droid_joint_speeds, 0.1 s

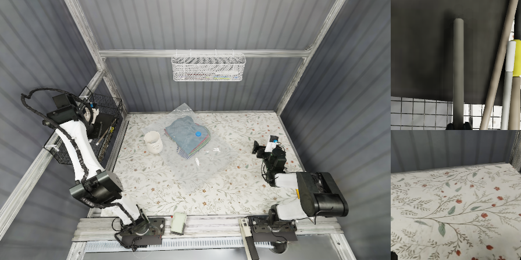R joints -3 83 17 53 5 3, 377 -337 129, 96 -13 -24, -14 -99 -3, 95. L joints 32 97 120 -82 1 35, 324 511 317, 41 24 -88, 1 -97 -26, 7. Camera -120 62 885, 63 -1 -78, -2 -100 0

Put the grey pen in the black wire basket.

[0.00, 0.00, 0.00, 0.00, 0.00, 0.00, 0.00, -0.03, -0.05, -0.14, -0.04, 0.04, -0.02, 1.00]
